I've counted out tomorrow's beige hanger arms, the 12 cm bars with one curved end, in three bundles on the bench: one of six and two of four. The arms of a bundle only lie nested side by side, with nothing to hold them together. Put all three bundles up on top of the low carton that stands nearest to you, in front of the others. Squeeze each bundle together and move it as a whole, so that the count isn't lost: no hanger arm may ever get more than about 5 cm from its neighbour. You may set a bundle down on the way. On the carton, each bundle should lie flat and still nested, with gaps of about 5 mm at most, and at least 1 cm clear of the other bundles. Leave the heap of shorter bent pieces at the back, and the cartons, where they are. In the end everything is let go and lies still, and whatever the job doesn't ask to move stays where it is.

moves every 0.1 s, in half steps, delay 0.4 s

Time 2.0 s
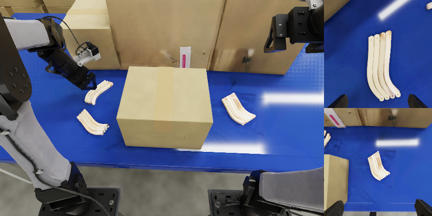C554 R577565333500586550600501498092 L435620367526593526576497435077

L501500494
L501500494
L501500494
L499500496
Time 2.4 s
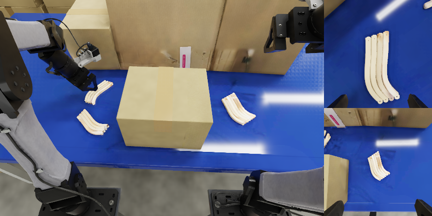C554 R577565333500586550600501498092 L435621367528593526575496434077

hold
hold
hold
hold
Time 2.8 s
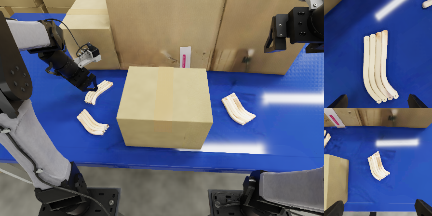C554 R577565333500586550600501498092 L435621366528593525575495434077

hold
L503512514
L509526527
L509550531502498501500
L508562535505496503500
L506550534509496502500
L504542526509496502500
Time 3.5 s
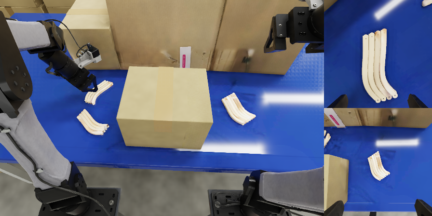C554 R577565333500586550600501498092 L435623366529593522575492434077

L501528522509498504500
L503522520509498504500
L502514518507498504500
L502510516507498502500
